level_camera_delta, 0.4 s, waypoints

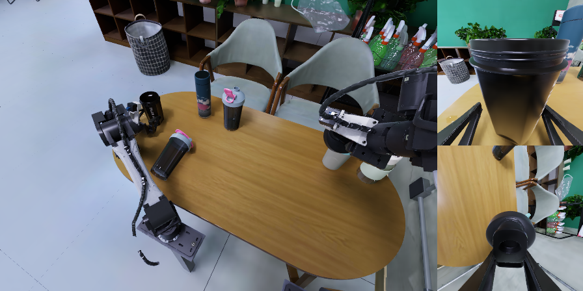R 311 362 316, 9 74 66, 42 -63 65, 41. L -307 658 714, 49 1 87, 87 -1 -49, 92. Camera 714, 0 78 63, 100 0 0

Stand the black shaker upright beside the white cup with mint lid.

R500500500500500501459 L502502504499499499461
